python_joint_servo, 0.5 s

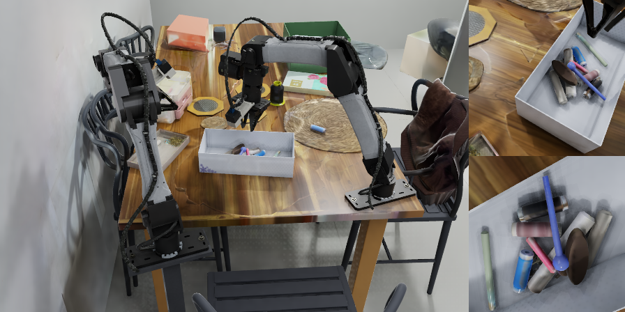R joints 44 120 113 -80 -5 -84, 288 -11 133, -3 10 -99, 79 62 4, 28. L joints 5 111 99 -84 57 91, 359 199 206, 1 -84 -54, -99 -8 10, 20. Camera -790 398 873, 76 -26 -60, -33 -95 -1
right.servo_j([0.766, 2.095, 1.968, -1.394, -0.094, -1.468])
right.gripper.move(0.028)
left.servo_j([0.084, 1.937, 1.724, -1.473, 0.992, 1.583])
left.gripper.move(0.020)

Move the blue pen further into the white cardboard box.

right.servo_j([0.820, 2.211, 2.076, -1.439, -0.130, -1.553])
right.gripper.move(0.024)
left.gripper.move(0.021)
